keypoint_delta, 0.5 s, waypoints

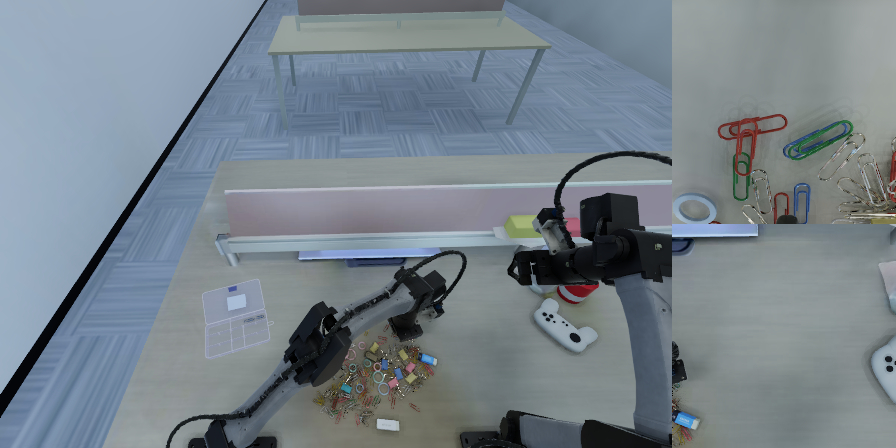R 409 531 350, -1 88 48, 100 0 2, 93. L 163 817 339, 1 100 0, 30 0 -95, 0. Camera 839, -1 73 68, 100 2 0

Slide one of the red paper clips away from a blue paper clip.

R500500500 L498505502498500500498500500
